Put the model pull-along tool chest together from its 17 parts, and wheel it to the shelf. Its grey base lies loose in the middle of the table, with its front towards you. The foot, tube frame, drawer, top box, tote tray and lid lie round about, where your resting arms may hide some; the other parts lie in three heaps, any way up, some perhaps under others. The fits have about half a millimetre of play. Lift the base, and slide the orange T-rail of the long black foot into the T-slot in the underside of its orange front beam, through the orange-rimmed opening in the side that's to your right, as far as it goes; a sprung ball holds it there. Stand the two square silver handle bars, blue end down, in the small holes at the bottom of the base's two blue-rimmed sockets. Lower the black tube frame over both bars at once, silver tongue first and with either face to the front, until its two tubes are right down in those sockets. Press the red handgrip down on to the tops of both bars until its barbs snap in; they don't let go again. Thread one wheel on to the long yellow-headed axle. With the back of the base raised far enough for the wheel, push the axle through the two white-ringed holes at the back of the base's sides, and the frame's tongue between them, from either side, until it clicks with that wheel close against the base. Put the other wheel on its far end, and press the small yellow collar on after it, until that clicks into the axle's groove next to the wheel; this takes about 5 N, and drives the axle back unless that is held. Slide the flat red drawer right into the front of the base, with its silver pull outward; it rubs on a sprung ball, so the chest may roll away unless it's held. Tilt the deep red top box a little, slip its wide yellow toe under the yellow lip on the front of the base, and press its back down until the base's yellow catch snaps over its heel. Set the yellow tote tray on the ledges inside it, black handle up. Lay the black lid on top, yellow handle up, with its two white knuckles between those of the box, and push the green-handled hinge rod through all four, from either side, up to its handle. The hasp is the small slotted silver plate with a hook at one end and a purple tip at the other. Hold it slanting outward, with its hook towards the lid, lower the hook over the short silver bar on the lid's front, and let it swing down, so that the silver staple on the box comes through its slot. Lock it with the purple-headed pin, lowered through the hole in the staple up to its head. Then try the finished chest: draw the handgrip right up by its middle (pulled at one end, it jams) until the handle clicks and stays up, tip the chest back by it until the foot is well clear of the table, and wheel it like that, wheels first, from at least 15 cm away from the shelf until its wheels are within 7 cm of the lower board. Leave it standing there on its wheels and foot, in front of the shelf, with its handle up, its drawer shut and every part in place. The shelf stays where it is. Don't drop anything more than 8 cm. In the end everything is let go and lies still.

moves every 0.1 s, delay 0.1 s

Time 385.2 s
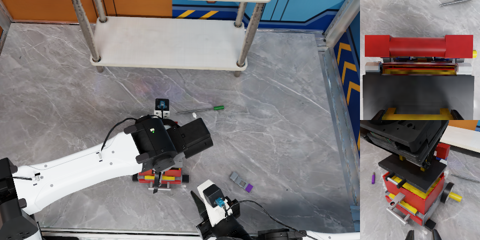C564 R515685293447532578583501556018 L493687317494591542600507499061

L504517500499500496490
L503518499499500494490
L502515498499500493490
L504509499499500493490
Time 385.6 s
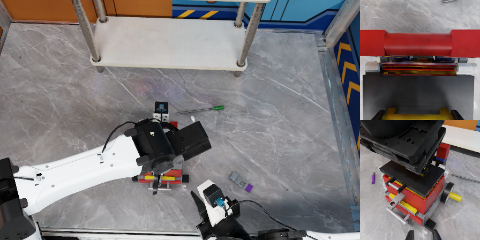C564 R515685293447532578583501556018 L493690317495591542600506499061

L504507499499501494490
L504508498498501496490
L503509497497501498490
L504509497497501498490
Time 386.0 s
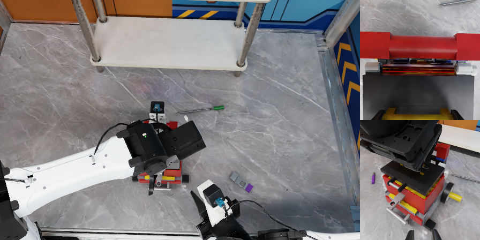C564 R515685293447532578583501556018 L492690318499590543600502499061

L503509496497501499490
L503509496497501499490
L503508496497501499490
L503508496
L503508496
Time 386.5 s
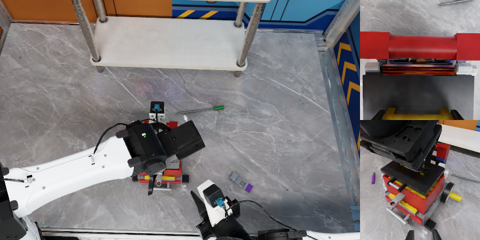C564 R515685293447532578583501556018 L493690318500590543600501499061

L503508496
L502507497
L502507497
L502502497498500503490
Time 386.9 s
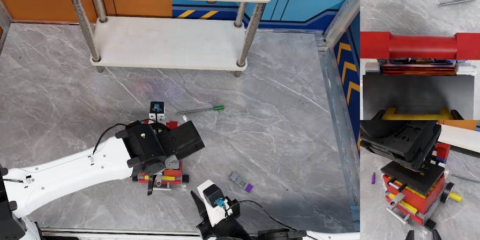C564 R515685293447532578583501556018 L492690318500590544600501499061

L502498497498500505490
L502493496498501507490
L502488497498501509490
L498489499500500508490
L497491499501500507490
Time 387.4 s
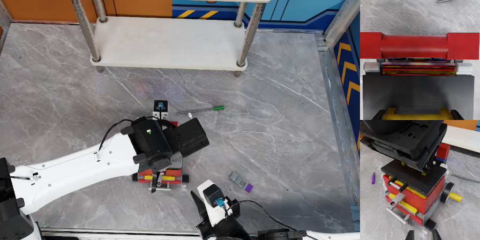C564 R515685293447532578583501556018 L494689317498591541600503498061

L495496498501500506490
L496496500502500505490
L498495501502500504490
L499495501503500503490
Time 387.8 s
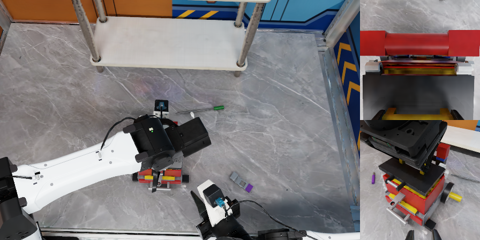C564 R515685293447532578583501556018 L493688317495592539600506498061

L499496502503500503490
L498497502503499502490
L498497503503499502490
L498498503
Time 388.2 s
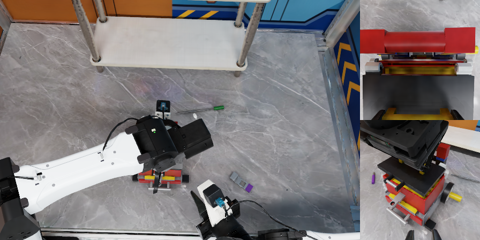C564 R515685293447532578583501556018 L493688316494591540600508497061

L499499502
hold
hold
hold
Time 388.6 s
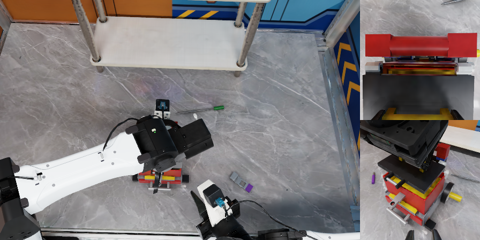C564 R515685293447532578583501556018 L493687317493590542600509498061

hold
L501503500
L500506500
L500509500499500500490
L500511500
L502510499
L504509499
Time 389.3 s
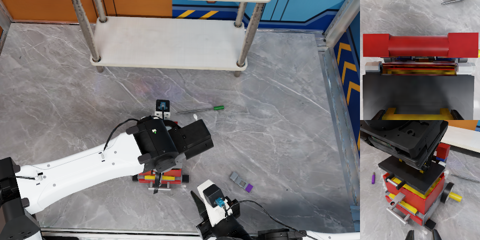C564 R515685293447532578583501556018 L493688317493590542600509498061

L506507499
L508506499
L507503500
L506501500
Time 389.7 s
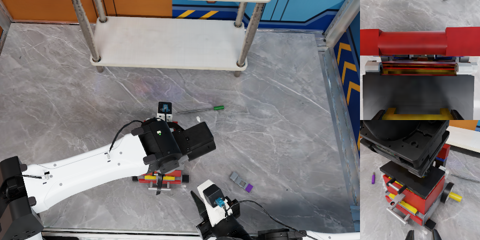C564 R515685293447532578583501556018 L494690317491591541599511498061

L503501501500500495490
L502503502500500491490
L501505502500500490490
L501504500499500489490
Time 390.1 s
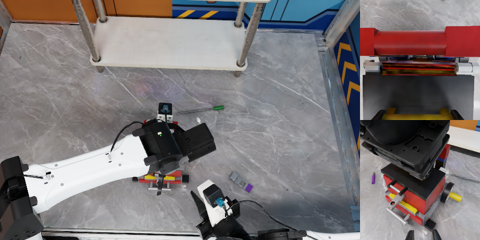C564 R515685293447532578583501556018 L494691317493590542600509498061

L502504500498501491490
L501504499498501493490
L500504499498501495490
L500503499498501496490
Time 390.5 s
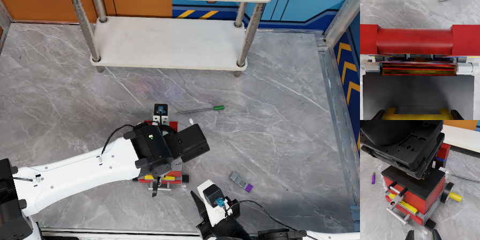C564 R515685293447532578583501556018 L494692317497590543600504499061

L500503499497501497490
L500503499497501497490
L500503499497501497490
L500503499497501497490
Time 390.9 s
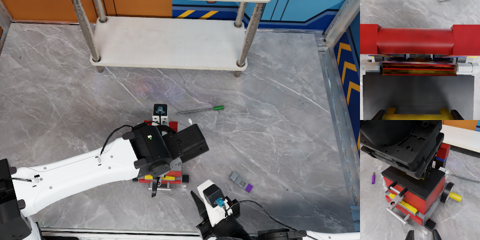C564 R515685293447532578583501556018 L494692317498590543600503499061

L500502499498501498490
L500502499
hold
hold
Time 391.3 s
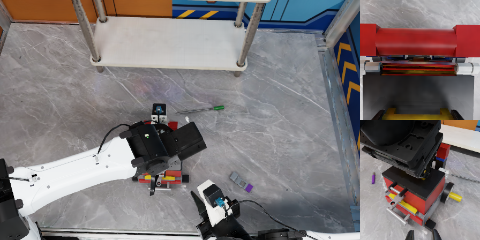C564 R515685293447532578583501556018 L494692317500591541600501498061

hold
hold
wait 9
L500501499500500500514
L500500499500500500513
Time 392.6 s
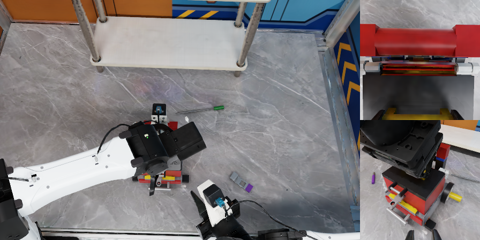C564 R515685293447532578583501556018 L494692317500591541600500498062

L500499499500500500509
L501496502
L501496502
L501496502
L501496502
L501496502
L501491500
L501486497
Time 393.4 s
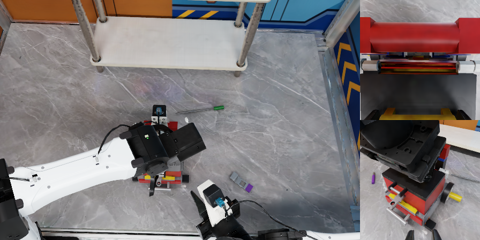C564 R515685293447532578583501556018 L494693316501592540600500498073

L500483496
L498483494
L494475488
L490466484
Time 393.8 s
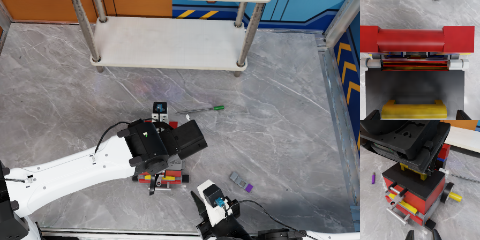C564 R515685293447532578583501556018 L494689316502591540600500497073

L490469486
L474478491
L460489496502498501500
L449496498501498502500
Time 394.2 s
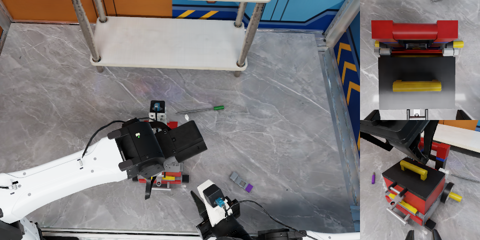C564 R515685293447532578583501556018 L492681312503591540600498497073

R490489504499498498514 L463498501501498502500
R481478508499496497514 L481499503
R472467511498494496508 L495502502
R475474505498493498500 L496505501
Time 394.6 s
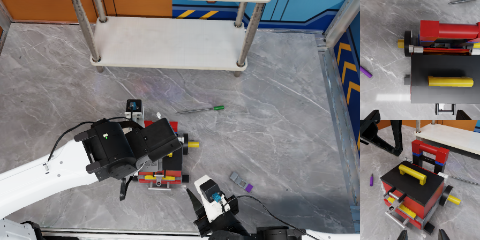C564 R513682296449534579584500555031 L482678312502591541600498499073

R482483513497487494500 L496505501
R490491523495483490500 L496505501
R499498532494480487500 L497504501
R499502526494474487500 L498501502
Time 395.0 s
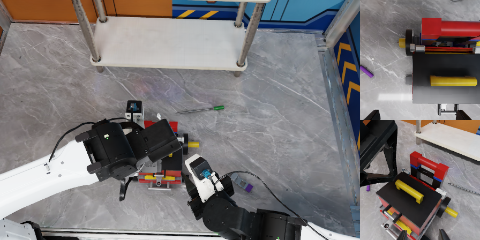C564 R511676305449540576582497557032 L481680311501591541600500498073

R495510511494473488500 L499500502
R496516508493471487500 L499499502
R497515511493471488500
R501510514495474490500
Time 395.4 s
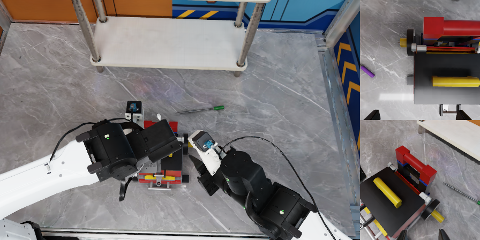C564 R515679316445552565573491568032 L481680311500591541600500498073

R502510516495474491500
R502511515495472490500
R503507515496475492500
R505508517496475492500
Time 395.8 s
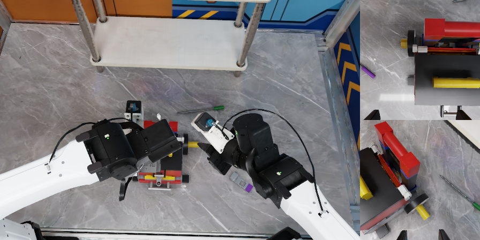C564 R521685326444564552560489579032 L481680312500591541600501498073

R506511518495475491500
R506510516495477492500
R509512518494478492500
R510513517494477491500
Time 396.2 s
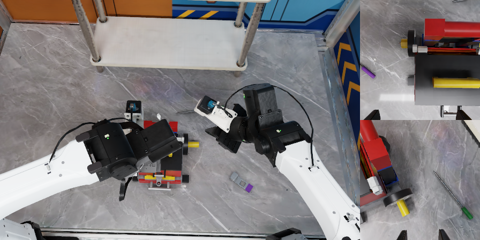C564 R525688336444573539545487588032 L481680312500591541600501498073

R510512516493479492500
R511515516493479491500
R513516515491479491500
R512515514491481492500
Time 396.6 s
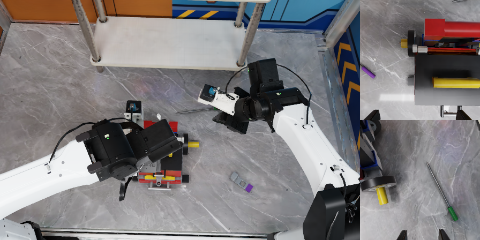C564 R530691347447580527528486595032 L481680312500591541600501498073

R514517515490482491500
R516518514490481490500
R516516513490483491500
R519519513489483489500
